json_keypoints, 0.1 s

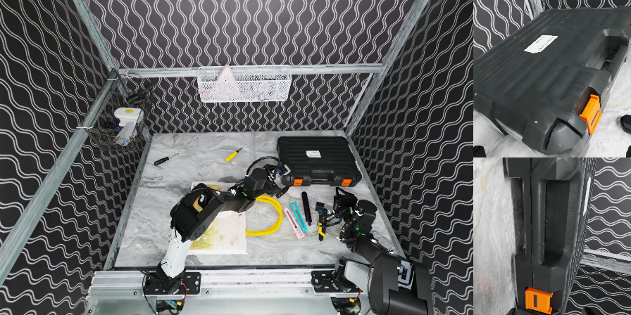R 307 -354 92, 94 -1 -34, 34 3 94, 43. L 381 -131 118, 56 -79 -27, -83 -52 -21, 92. Camera -121 56 902, 61 1 -79, -1 -100 -2
{"right": {"points": [194.0, -352.9, 133.6, 295.8, -354.8, 62.9, 317.4, -352.8, 121.6]}, "left": {"points": [313.8, -37.1, 151.1, 334.1, -160.1, 106.6, 426.9, -102.5, 130.3]}}

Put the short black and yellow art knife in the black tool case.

{"right": {"points": [194.0, -352.9, 133.8, 295.7, -354.8, 62.5, 317.7, -352.8, 122.4]}, "left": {"points": [310.7, -19.9, 153.4, 332.7, -145.1, 116.1, 423.9, -79.4, 119.0]}}
